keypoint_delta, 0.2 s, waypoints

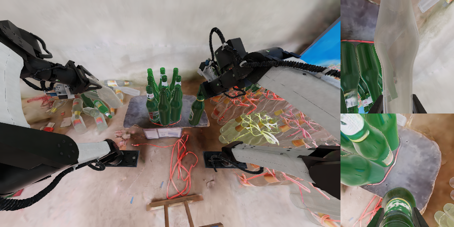R 154 330 337, -30 85 43, 89 8 45, 33. L -317 270 338, 29 77 57, -53 -37 77, 33. Camera 784, 0 83 56, 100 0 0

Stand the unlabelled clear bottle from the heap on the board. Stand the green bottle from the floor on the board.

R501509503546509515487502484 L527510515551527434517494481
